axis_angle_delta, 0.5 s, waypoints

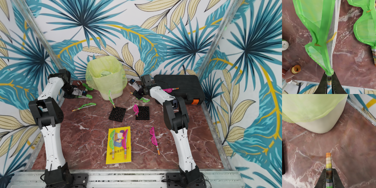R 543 -26 63, 37 59 -71, 83 -55 -3, 11. L 521 421 54, 17 4 -98, -98 9 -16, 10. Camera -33 -62 793, 62 -2 -79, -1 -100 1

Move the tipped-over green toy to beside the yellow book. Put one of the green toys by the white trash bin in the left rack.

right position: -1.0 -0.7 9.6; rotation: 0.42 -0.83 -0.36 8.4; gripper: 0.0
left position: -1.0 -1.2 4.8; rotation: -0.86 -0.47 0.20 9.2; gripper: 0.0
